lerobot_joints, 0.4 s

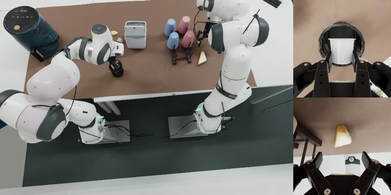R joints 22 23 -31 -109 14 83 -2, 411 -421 78, -69 16 -71, -23 -97 0, 87. L joints -17 -29 -21 -155 -12 127 26, 307 204 117, -1 0 -100, -77 -63 1, 38. Camera -221 28 1098, 29 -2 -96, -8 -100 -1
{"right_j1.pos": 21.8, "right_j2.pos": 23.5, "right_j3.pos": -31.3, "right_j4.pos": -108.6, "right_j5.pos": 13.5, "right_j6.pos": 83.2, "right_j7.pos": -2.0, "right_grip.pos": 99, "left_j1.pos": -17.1, "left_j2.pos": -29.2, "left_j3.pos": -20.7, "left_j4.pos": -154.7, "left_j5.pos": -12.5, "left_j6.pos": 126.5, "left_j7.pos": 26.4, "left_grip.pos": 44}

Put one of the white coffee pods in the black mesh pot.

{"right_j1.pos": 21.8, "right_j2.pos": 23.5, "right_j3.pos": -31.3, "right_j4.pos": -108.6, "right_j5.pos": 13.5, "right_j6.pos": 83.2, "right_j7.pos": -2.0, "right_grip.pos": 100, "left_j1.pos": -17.3, "left_j2.pos": -26.8, "left_j3.pos": -21.2, "left_j4.pos": -156.4, "left_j5.pos": -12.3, "left_j6.pos": 130.8, "left_j7.pos": 26.1, "left_grip.pos": 0}
